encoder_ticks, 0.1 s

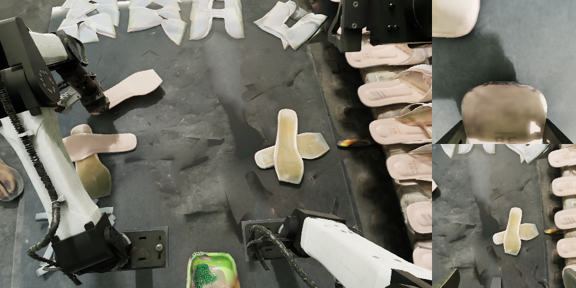R joints -13 76 98 -84 -5 -12, 268 -232 503, 47 -2 -88, 0 -100 2, 94. L joints 18 153 103 -41 1 -101, 433 323 39, -2 -2 -100, 88 48 -2, 67. Camera 46 -8 749, 30 -5 -95, -6 -100 3
1898,2912,3160,1090,1990,1914,94,2252,3792,3225,1577,2056,900,67

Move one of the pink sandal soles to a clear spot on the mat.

1898,2912,3160,1090,1990,1914,94,2246,3802,3239,1580,2048,881,51
